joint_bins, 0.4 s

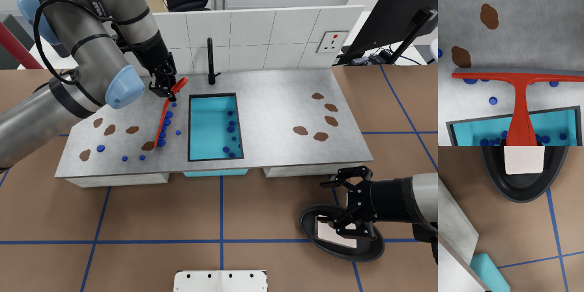R joints 21 -101 130 -40 99 -170, 266 -237 224, 19 55 -81, -95 32 0, 80. L joints -52 -138 -90 -83 -133 222, 577 128 261, -4 -19 -98, 99 -13 -2, 35. Camera 154 -2 700, 49 0 -87, -2 -100 -1

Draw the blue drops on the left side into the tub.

126 118 126 134 126 128 235 133 122 131 127 132 114 0
